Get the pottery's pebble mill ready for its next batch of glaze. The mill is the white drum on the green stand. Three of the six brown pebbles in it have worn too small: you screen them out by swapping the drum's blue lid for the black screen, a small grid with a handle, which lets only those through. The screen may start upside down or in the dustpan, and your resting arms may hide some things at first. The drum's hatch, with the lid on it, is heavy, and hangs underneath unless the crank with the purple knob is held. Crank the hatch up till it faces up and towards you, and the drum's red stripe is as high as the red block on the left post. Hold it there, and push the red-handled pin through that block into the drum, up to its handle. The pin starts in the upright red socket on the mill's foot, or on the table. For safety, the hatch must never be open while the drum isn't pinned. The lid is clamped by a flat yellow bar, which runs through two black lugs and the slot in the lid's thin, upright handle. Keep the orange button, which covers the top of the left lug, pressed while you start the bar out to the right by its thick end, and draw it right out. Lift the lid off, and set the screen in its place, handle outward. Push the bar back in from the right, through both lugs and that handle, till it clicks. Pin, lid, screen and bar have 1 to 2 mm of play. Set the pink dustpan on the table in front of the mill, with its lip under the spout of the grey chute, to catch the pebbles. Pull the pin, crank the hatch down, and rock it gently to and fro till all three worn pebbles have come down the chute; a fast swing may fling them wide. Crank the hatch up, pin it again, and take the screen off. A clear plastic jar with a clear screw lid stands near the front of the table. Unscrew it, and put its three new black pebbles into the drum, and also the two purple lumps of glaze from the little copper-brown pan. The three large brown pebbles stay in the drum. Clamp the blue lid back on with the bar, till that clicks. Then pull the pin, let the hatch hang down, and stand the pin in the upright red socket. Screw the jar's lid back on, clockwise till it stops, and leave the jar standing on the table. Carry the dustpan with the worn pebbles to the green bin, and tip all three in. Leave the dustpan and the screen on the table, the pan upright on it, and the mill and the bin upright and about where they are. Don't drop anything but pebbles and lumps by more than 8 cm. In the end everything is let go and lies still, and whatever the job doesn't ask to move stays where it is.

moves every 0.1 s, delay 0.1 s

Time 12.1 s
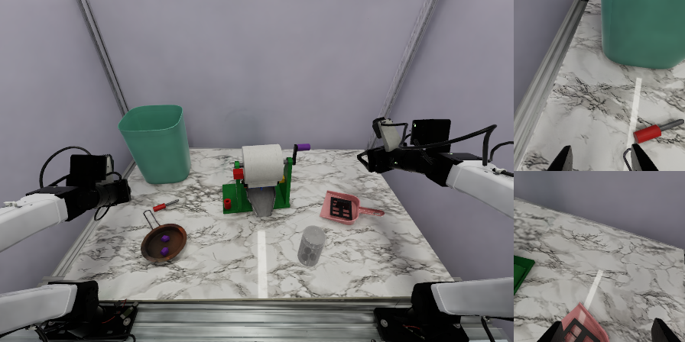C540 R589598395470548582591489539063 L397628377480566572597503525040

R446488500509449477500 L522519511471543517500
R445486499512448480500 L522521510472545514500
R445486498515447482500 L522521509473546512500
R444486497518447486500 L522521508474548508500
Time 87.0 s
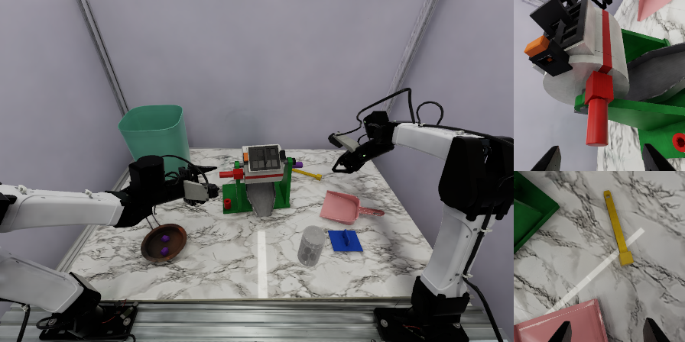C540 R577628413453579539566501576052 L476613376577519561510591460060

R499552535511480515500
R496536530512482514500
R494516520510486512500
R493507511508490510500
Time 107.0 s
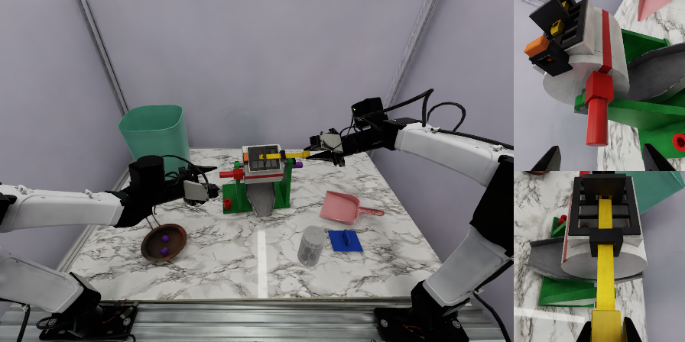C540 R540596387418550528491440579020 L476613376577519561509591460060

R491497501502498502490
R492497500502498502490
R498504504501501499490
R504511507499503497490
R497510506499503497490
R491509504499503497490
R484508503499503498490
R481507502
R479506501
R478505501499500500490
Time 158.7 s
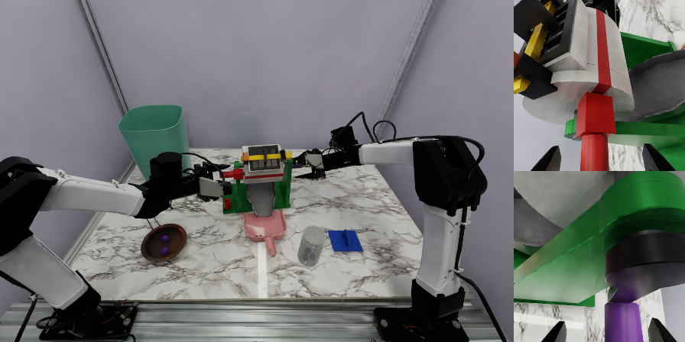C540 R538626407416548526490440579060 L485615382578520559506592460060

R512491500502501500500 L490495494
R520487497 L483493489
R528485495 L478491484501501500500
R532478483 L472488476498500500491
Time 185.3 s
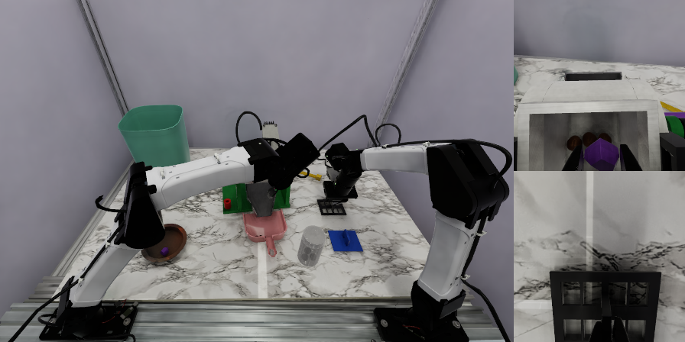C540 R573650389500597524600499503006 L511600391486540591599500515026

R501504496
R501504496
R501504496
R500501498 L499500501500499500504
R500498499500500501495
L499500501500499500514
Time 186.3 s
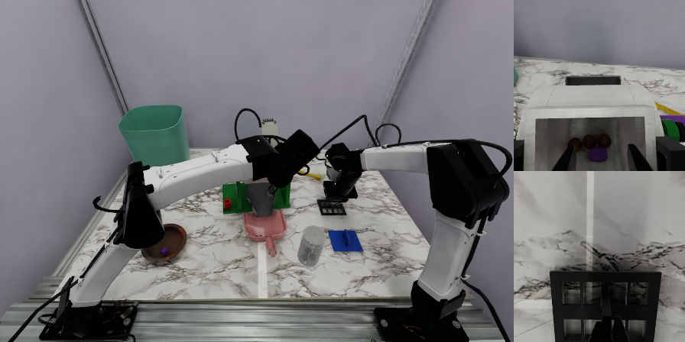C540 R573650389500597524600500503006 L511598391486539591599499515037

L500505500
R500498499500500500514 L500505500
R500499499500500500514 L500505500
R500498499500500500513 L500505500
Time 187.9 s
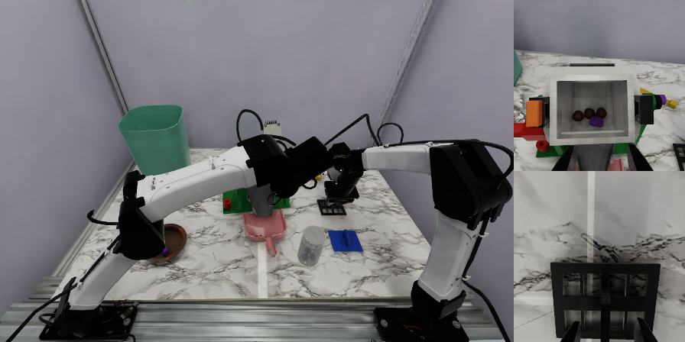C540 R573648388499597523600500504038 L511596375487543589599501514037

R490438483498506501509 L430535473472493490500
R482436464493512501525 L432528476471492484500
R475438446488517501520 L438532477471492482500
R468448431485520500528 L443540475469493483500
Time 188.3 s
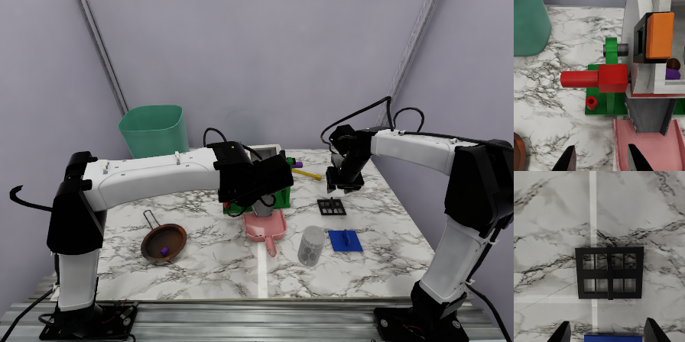C540 R570631385498597523600502499059 L486609366480565574598507520037

R467456423483522500516 L447545474469494484500
R465476417484522499517 L449545473468495485500
R463489417485522499508 L451543473468496485500
R463499423487521499510 L452542473468497485500
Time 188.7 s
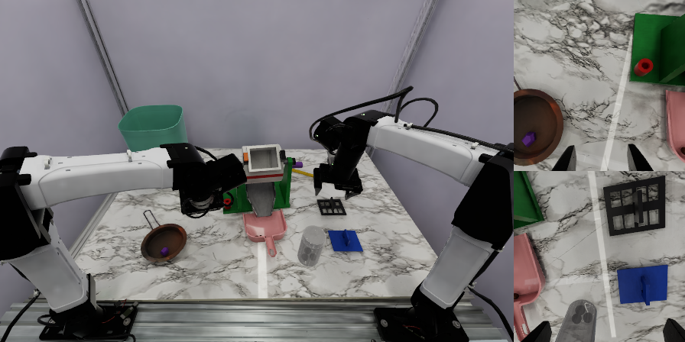C540 R558619365499599512599503485085 L463624358480585549596505529037

R466506430489520499505 L452542472468498485500
R475510444490518498506 L457539473471500486500
R481509455492516498500 L463535475473501487500
R490505472495513499500 L470530477476503487500
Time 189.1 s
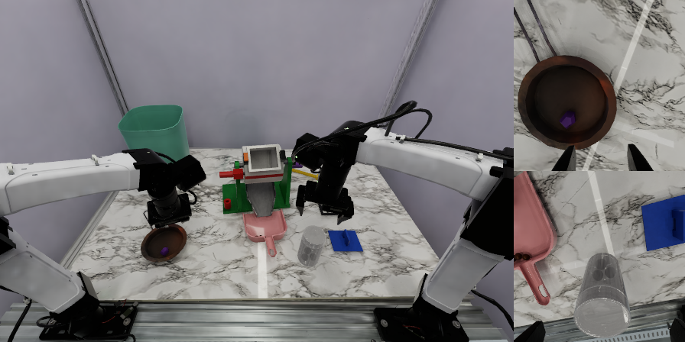C540 R546620346499600503597502474093 L443637350485597521593507537037

R498503483496510498500 L473528479478503488500
R502502490497507498500 L486518485485504489500
R502500493498504498500 L499508491491505491500
R503500493498503498500 L509500496496506492500
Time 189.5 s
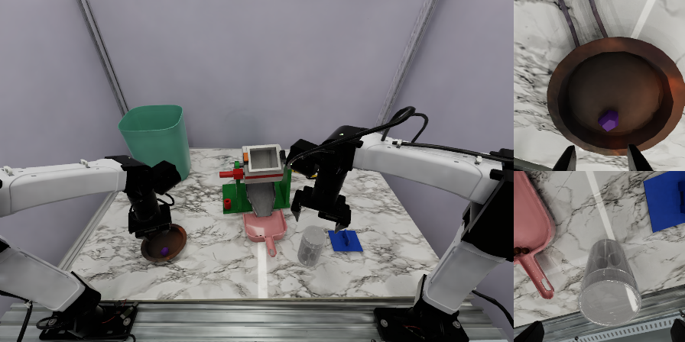C540 R544620342499600501594501466094 L431646344490600501592509538037

R503500493498502498500 L511499498498504493500
R502500493 L509498499499503495500
R502500494 L508498499499502495500
R501500496 L506498499499501496500
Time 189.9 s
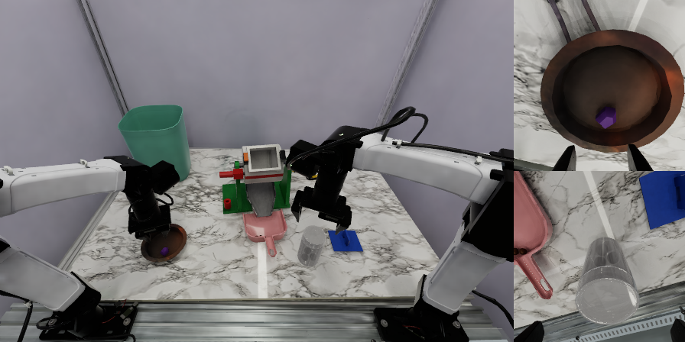C540 R544620341500600500593500464094 L432646343494600499593506535037

L505498500
L503499500
L502499501
hold
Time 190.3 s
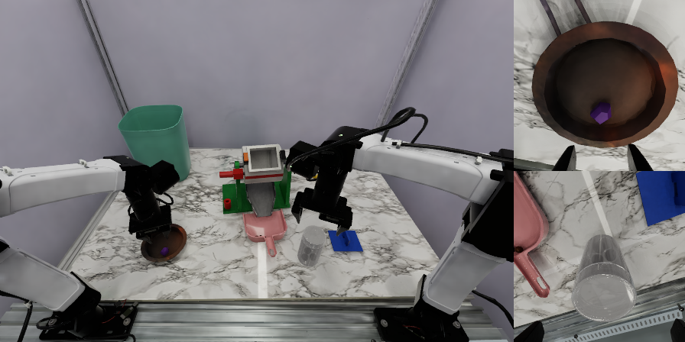C540 R544620340501600499593499464094 L434646343497600498594504534037

L500499502
L500499502
L500499502
hold
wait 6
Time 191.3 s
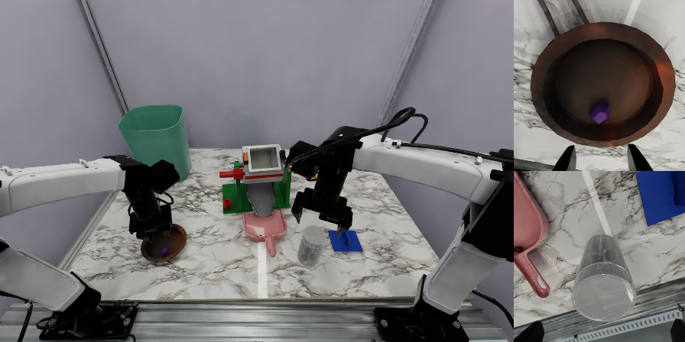C540 R544620340501600499593499464094 L434646343497600498594503534037

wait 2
R500507499 L500508499
R500513497 L500515499
R500517496 L500522499
R497517498 L497528495
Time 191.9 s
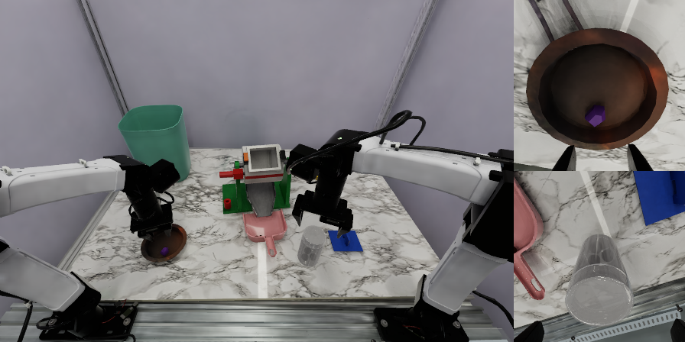C540 R545623339502600498593497465094 L435646344498600501594501534037

R495515501 L496529494497500502500
R495514503502501503500 L497527494
R495513503502501503500 L498524495
R495512503502501503500 L497524494
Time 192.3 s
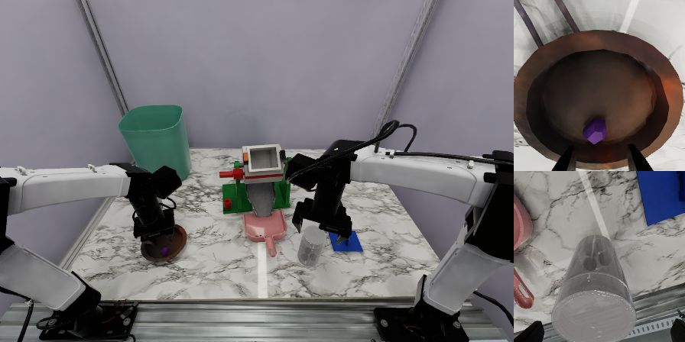C540 R546628338503600498594496465094 L435652344498600500594502534037

R495511503502501502500 L497523494
R495512503 L497523493
R495508503 L497523493
R496506503 L497523492
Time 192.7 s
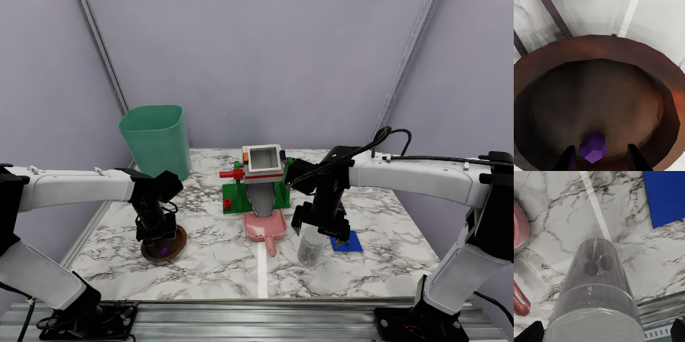C540 R545631338502600498594497466094 L435656345498600501594501534037

R497503503501502502480 L496519492
R498502503501502501480 L497514492
R498502502500502501486 L497510492
R498501502 L496509491497500502500
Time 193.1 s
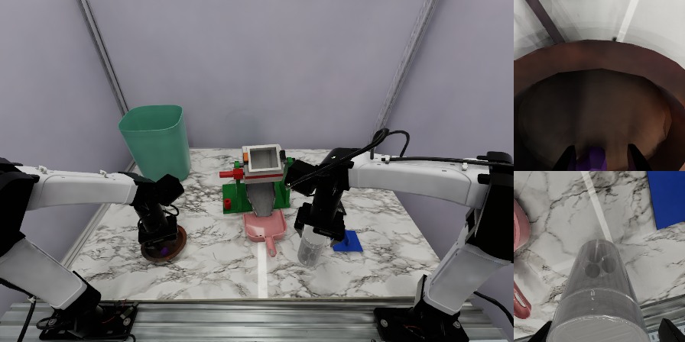C540 R545632338501600499594498466075 L435659345499600501594501534037

R498501502 L495509490497500502500
R499501502 L495509490497500502500
R500501501500501500478 L496508491497500502484
R500501501500500500478 L498505494498500501484
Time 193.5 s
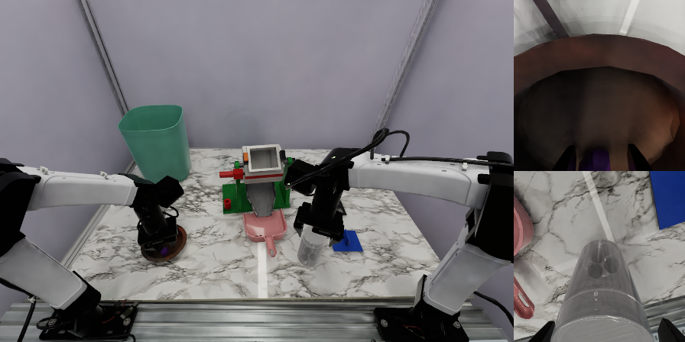C540 R544632339500600499594499465070 L434660344498600500594502534034

R501501501500500500486 L499503497499500501489
R501501500500500500491 L500502498
R501501500500500500491 L500502498
R501501500500500499491 L500502499
L500502499499500500478
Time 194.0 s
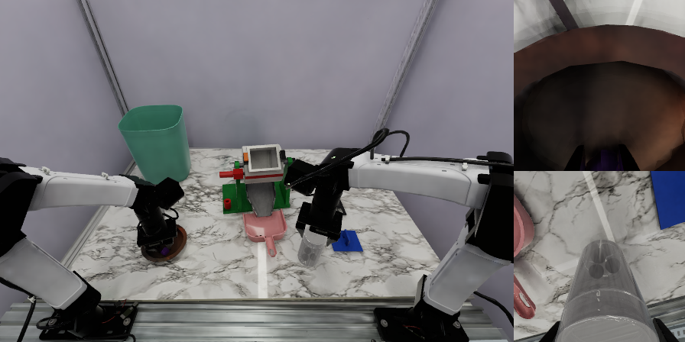C540 R544632339500600499594500465062 L434661343496600500594503534023

L500502498499500500478
L500502498499500500479
L500502499
L500502499
R501493500 L500502499
R501485500 L500502499
R501478500 L500494499
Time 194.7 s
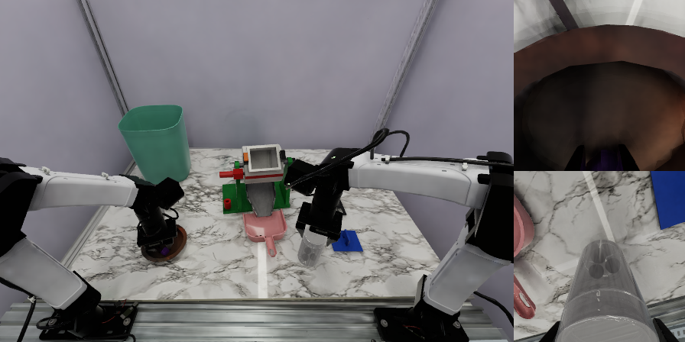C540 R544632339500600499594499465062 L434661343496600500594503534023

R500472500 L500487499
R499476501 L500473499
R500483501 L501460500
R501490500 L502453502
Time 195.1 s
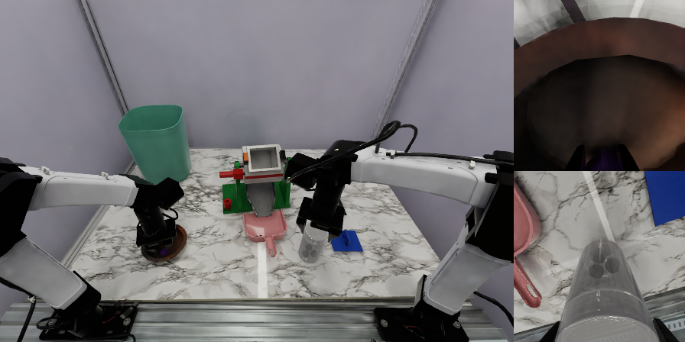C540 R544627339501600499593499464062 L433660343495600498594505534023

R500491501 L502452502
R498491502 L499466498
R498491503 L498477496
R498492503 L498485496
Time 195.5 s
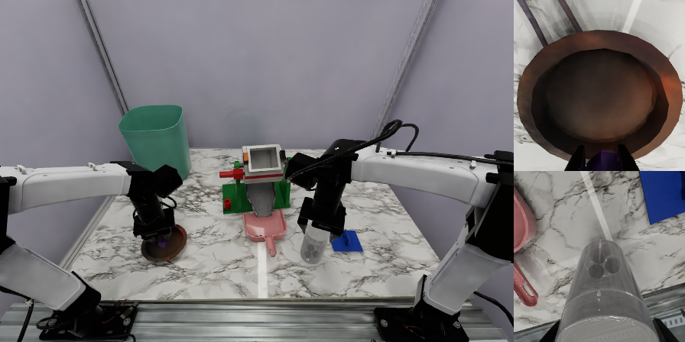C540 R545626338501600499593498464062 L434650344496600499594504534023

R499496501 L499486499
L501486501
L501486502
L502487503502500498490
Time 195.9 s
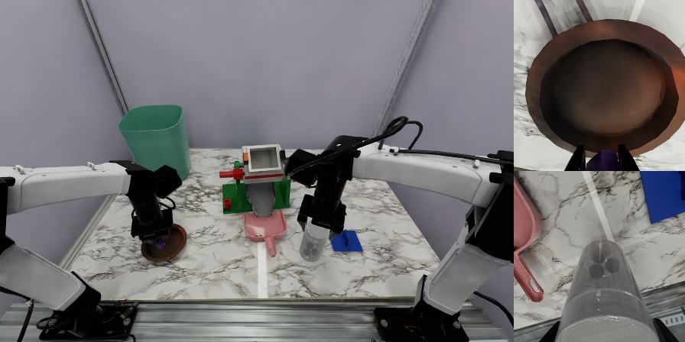C540 R544625338501600499593499464062 L434649343495600497594505534023

L501491502
L500497501
hold
hold
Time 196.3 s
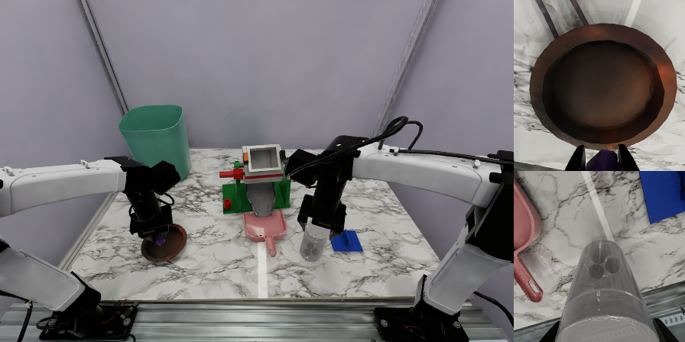C540 R544625338501600499593499464062 L434646343497600499594504534023

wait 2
L513487504505502499490
L526473508511504498490
L542454513517506496490
L551443516522507496490
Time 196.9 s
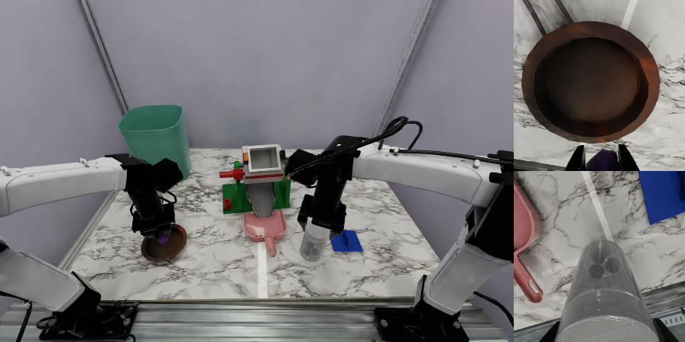C540 R545625339501600499593499464062 L439642344499600503595500530023

L551439518523505496490
L549439518524504498490
L548441519523503498490
L548444520523503499490
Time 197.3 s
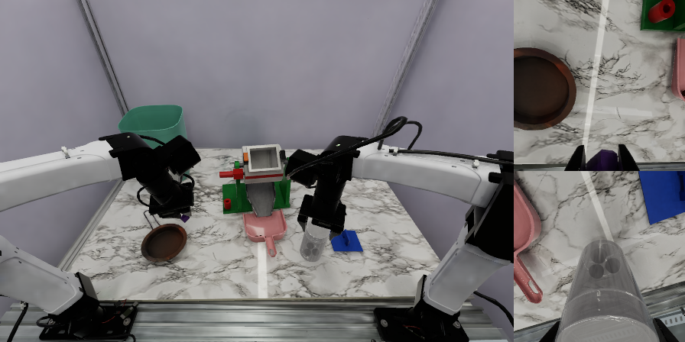C540 R545625339501600499593498464062 L458621349509596526598486517023

L549446522524503500490
L549446523524503500490
L553448528524503499490
L555451533524502498490
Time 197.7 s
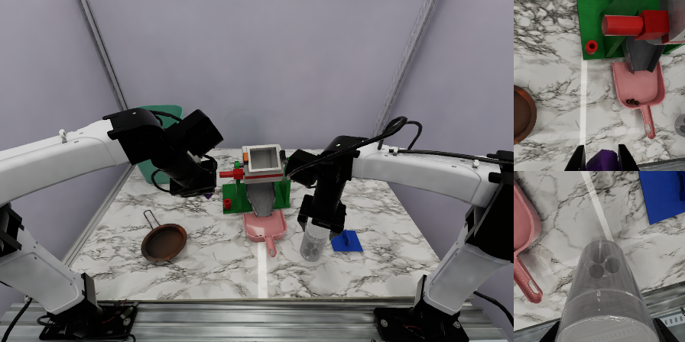C540 R545625339501600499593498464062 L476602355517587546598479505023

L558465543520501499490
L561476550517502500490
L561489555514501500490
L558498556511501500490
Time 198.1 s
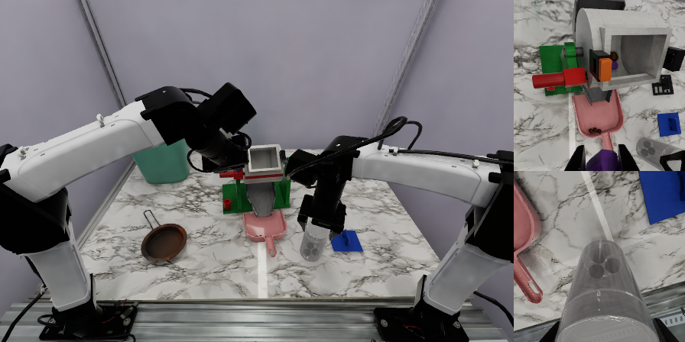C540 R544625339501600499593499464062 L496589367522577559596474498023

L544508549509501501490
L530513545507500501490
L515519537505499503490
L512516533505499501490
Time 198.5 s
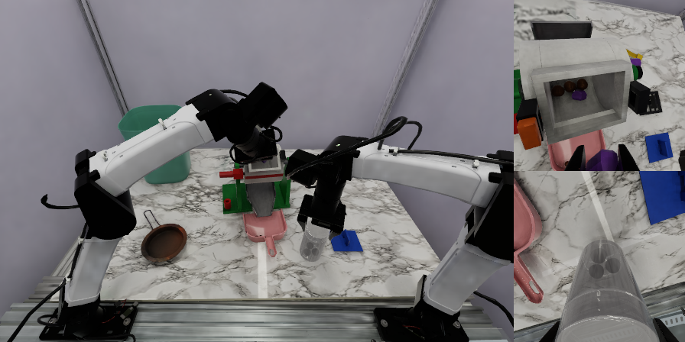C540 R544625339501600499593499464062 L510592380524574563596474495023

L511515529504499500490
L512515527504499498490
L512509522505500497490
L511504517505500497490
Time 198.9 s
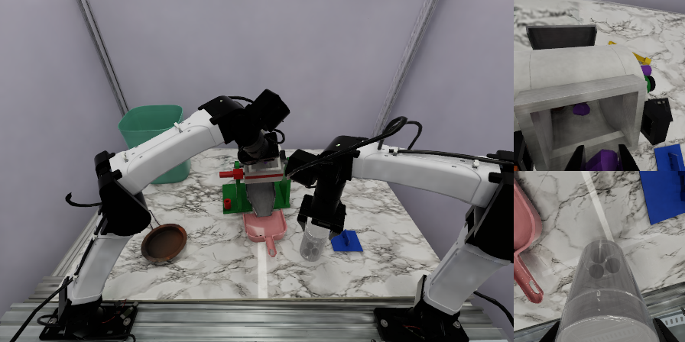C540 R544625339501600499593499464062 L511598386521575563597476495023

L509502512504500498490
L507502510503500498490
L507502509503500498490
L507502509503500498490
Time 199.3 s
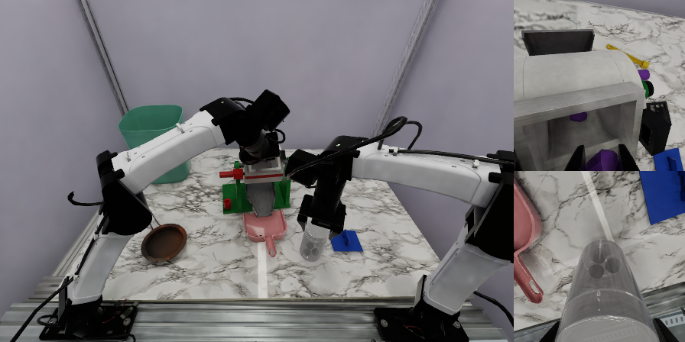C540 R544625339501600499593499464062 L512598387522574564597475495023

L506503509
L503505507
L501506505
L500505502
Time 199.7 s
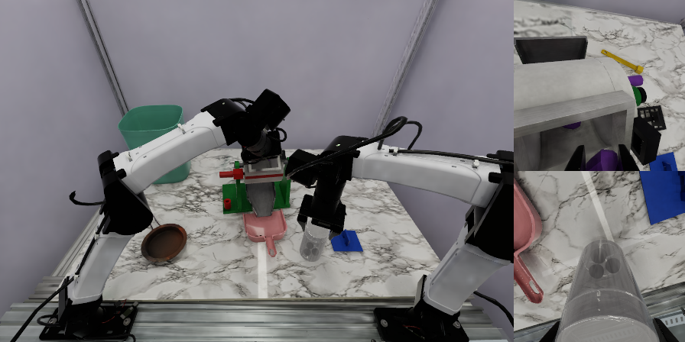C540 R544625339501600499593499464062 L514598389524571566596473494023

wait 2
L498498499
L499499499
L498499499
L499498499
L499498499
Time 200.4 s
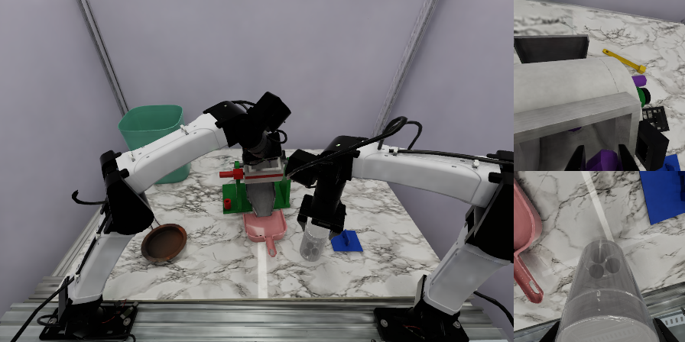C540 R544625339501600499593499464062 L514599390523572566596474494023

L499497499
L499497499
L500497499
L500497499
L500497499
L500497499
L500497499
L500497499
L500497499500500500507
L500497499
L500497499
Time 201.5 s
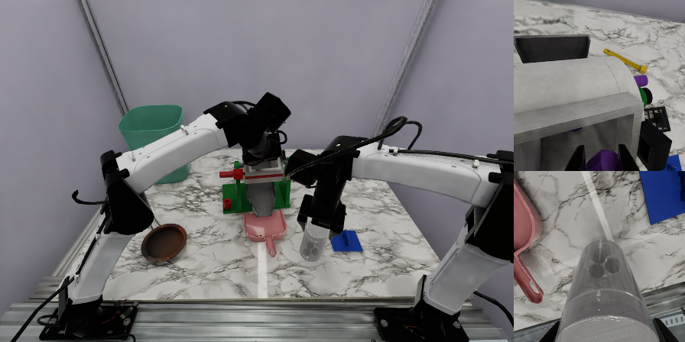C540 R544625339501600499593499464062 L514599390523572566596474494023

hold
L499503500
L499504500499500501514
L500503500500500501514
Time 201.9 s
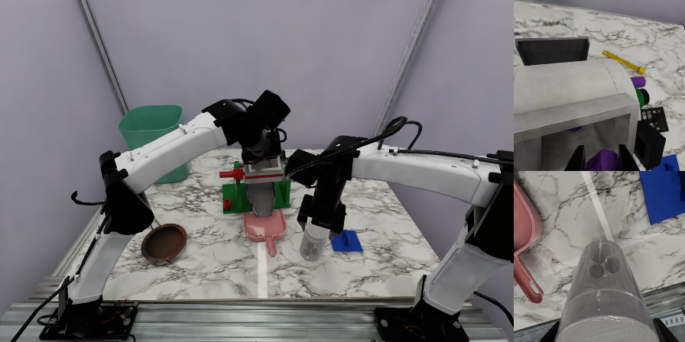C540 R544625339501600499593499464062 L514598389523571566596474494024

L500503500500500500510
L501503500
L500503501
hold
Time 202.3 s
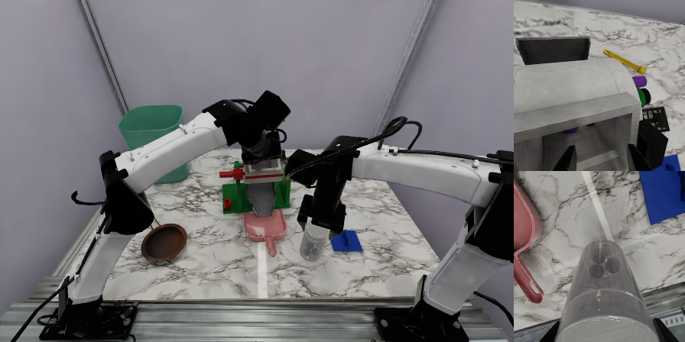C540 R544625339501600499593499464062 L513598389523572566596474494036

hold
hold
R498489495500500505490 L500492496
R495478490500501509490 L498486492
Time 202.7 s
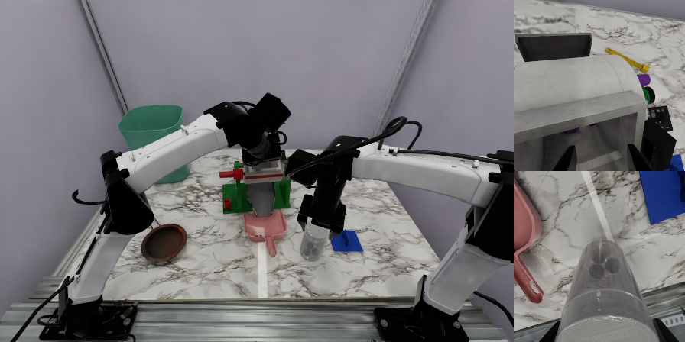C540 R544625339501600499593499464062 L513600389522572565597475495036

R485459482500502517490 L494479485
R476442474501503525490 L490472479
R457448477500504531490 L484466467501504498515
R444464484499504532490 L478463458501509496515
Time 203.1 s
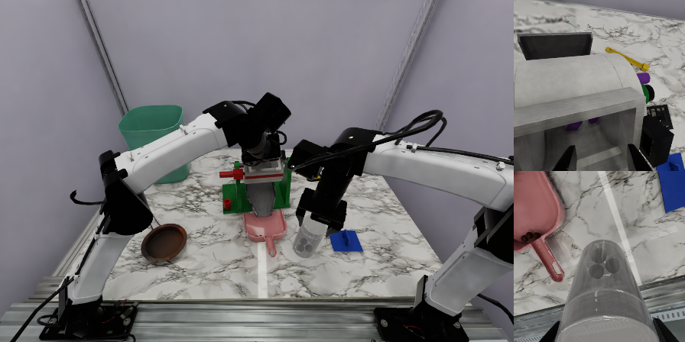C540 R539615336487599502592513463062 L513598388522572565597476494039

R438486494497504528490 L474468455500515494531
R433497503498504526490 L479471459501520490522
R441501505498503522490 L484477458503527487533
R450503505498502519490 L484485454504533487520
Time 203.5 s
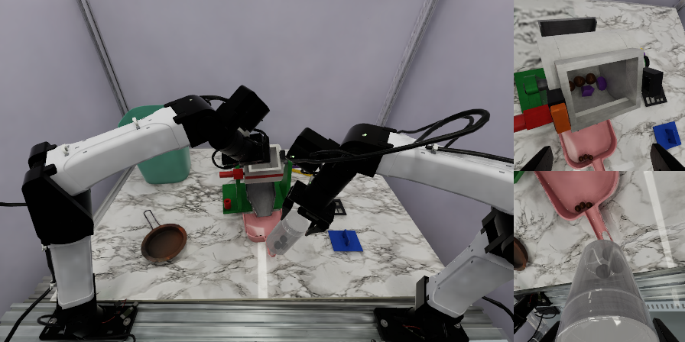C540 R525610334464593503585534460062 L503592373531573561595474483076

R467503502498501513490 L483488448508540486515
R480503500498500509490 L482483446512544482500
R488502498498499506490 L491494451517546480500
R492503496498499504490 L502506455520548479500
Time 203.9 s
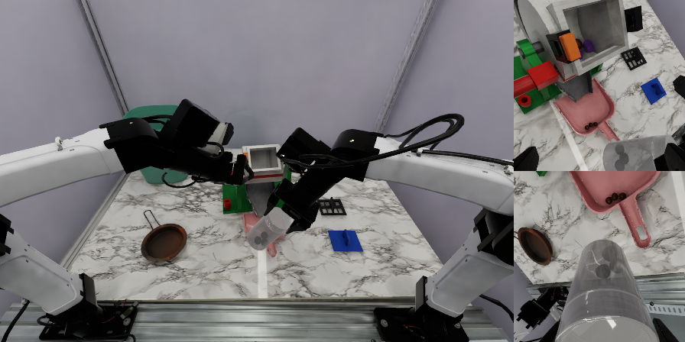C540 R516610335454589504580543458062 L492593356555567550582467454094

R494504496498499503490 L515524463524547480500
R495505496498499503490 L522534468526547480500
R496504496499498502490 L524534470530546478500
R497501497 L522526471533545475500
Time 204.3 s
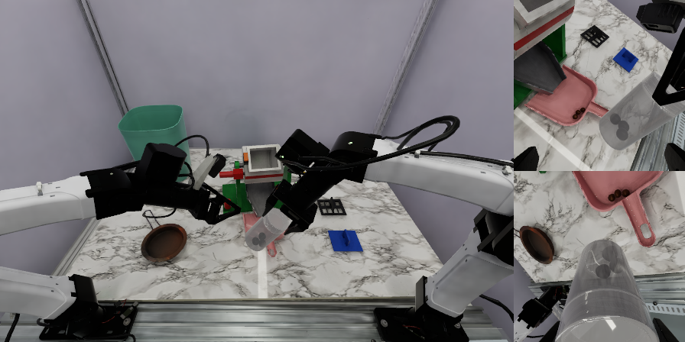C540 R515611335453588503579544457062 L491610344579553531553467422094

R497498498 L521516473535542473500
R499498499 L520512475535539474500
L516503479531533476500
L513496481527528478500
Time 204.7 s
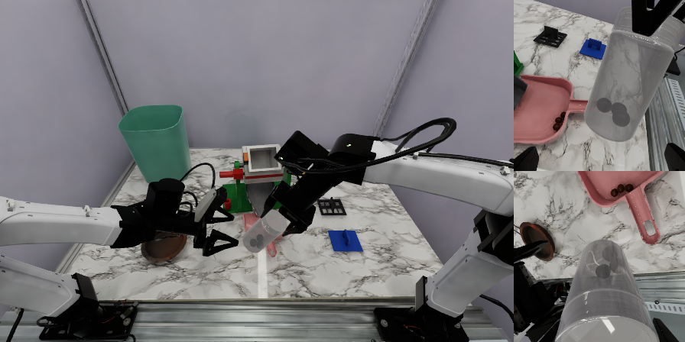C540 R514611334452588502579545458062 L494625336593535511519481404094

L509485486520520482500
L506482490514514487500
L503483492509509491500
L502489495505506495500
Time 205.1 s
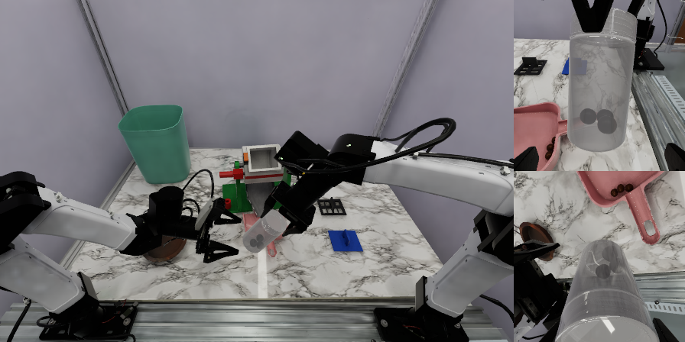C540 R514611334452588502579545458062 L496625333598522501502496400094

L500494495503505497500
L500497496501505498500
L500498496501504499500
L500500498
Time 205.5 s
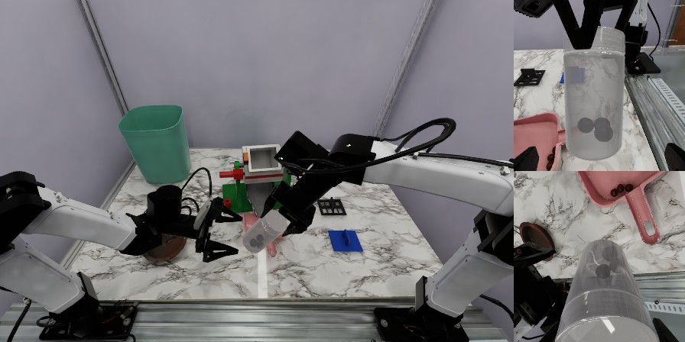C540 R514611334452588502579545458062 L496622332598518498498500400094

hold
hold
L501502501
L501501502
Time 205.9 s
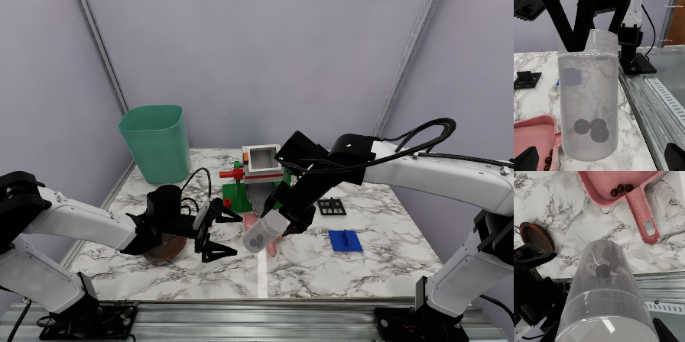C540 R514611334452588502579545458062 L496622331598518496496500400094

hold
hold
hold
hold
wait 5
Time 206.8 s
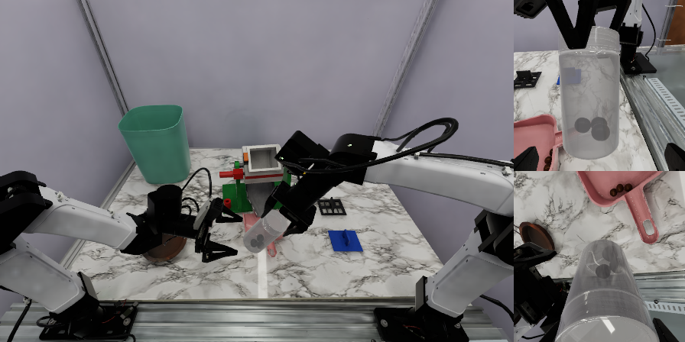C540 R514611334452588502579545458062 L496622332598518496496500400094

hold
L507501503
L514502505
L520502506500500499500
